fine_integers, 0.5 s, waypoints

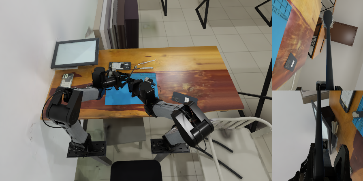R 336 -14 182, 83 53 -18, -26 7 -96, 12. L 372 -10 161, 41 -88 -22, 29 -10 95, 36. Camera -168 -43 890, 52 -1 -85, -4 -100 -1
33619,-1438,18152,-14746,10154,-5802,1197,37156,-952,16110,16990,5781,1543,3615

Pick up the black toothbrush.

33620,-1438,18152,-14746,10155,-5802,524,37947,-974,17106,16813,5714,2007,3614
